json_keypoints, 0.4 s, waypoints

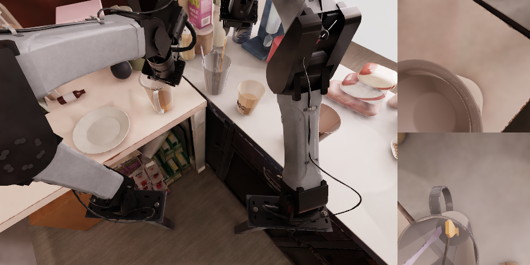R 488 -65 221, 37 8 -93, -1 -100 -9, 28. L 349 131 159, 52 11 -85, -17 -96 -23, 33. Camera -83 3 553, 52 4 -86, 5 -100 -2
{"right": {"points": [444.0, -74.5, 331.9, 488.3, -40.8, 222.9, 488.1, -88.9, 218.6]}, "left": {"points": [286.8, 117.4, 261.2, 344.5, 105.8, 153.3, 353.4, 156.4, 165.6]}}

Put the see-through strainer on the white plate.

{"right": {"points": [443.9, -74.4, 331.8, 488.1, -40.7, 222.8, 487.9, -88.7, 218.5]}, "left": {"points": [290.5, 116.6, 249.9, 344.4, 105.4, 140.0, 354.6, 155.9, 152.7]}}
